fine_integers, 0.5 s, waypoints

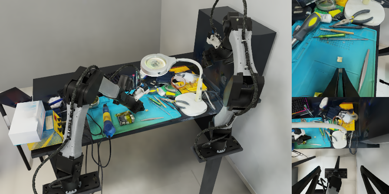R 195 -355 318, 47 1 -88, 1 -100 0, 93. L 335 -71 36, 21 -66 -72, -94 -35 4, 10. Camera -601 208 854, 76 -24 -61, -31 -95 0
19546,-35501,31830,-30408,-154,-7649,9318,33467,-7055,3595,21127,-14366,8082,986

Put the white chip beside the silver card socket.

19552,-35494,31839,-30403,-157,-7656,9320,34364,-7297,2818,21147,-14790,8532,496
